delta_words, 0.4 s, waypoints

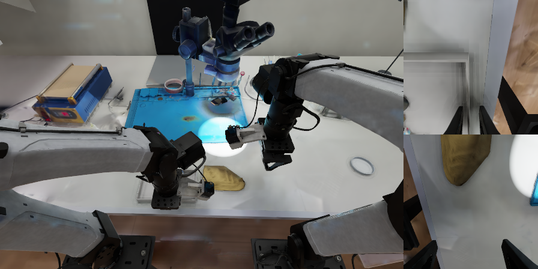R 169 426 297, 1 100 -2, 3 2 100, 79. L -90 530 214, -1 100 1, -3 1 -100, 21. Camera 549, -1 75 66, 100 1 0

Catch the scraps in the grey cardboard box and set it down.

R open 1 L left 3 up 50 near 2 tipaway 0 open 1
